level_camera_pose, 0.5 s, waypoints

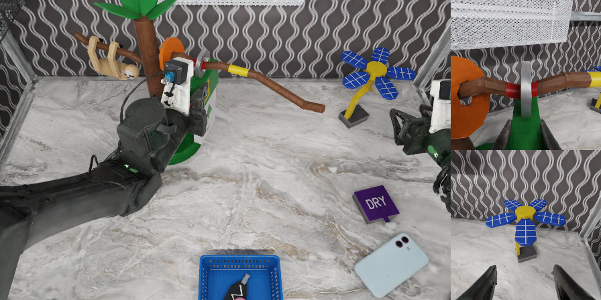R 376 522 458, -17 24 96, 98 0 17, 61. L -50 470 476, 37 1 93, 93 1 -37, 27. Camera 714, 1 82 57, 100 -1 0
R594630364483524596598500517061 L487617369537501593593501463027

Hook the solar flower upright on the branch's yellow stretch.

R594630364483524596598500517062 L486620369537506593593501463000
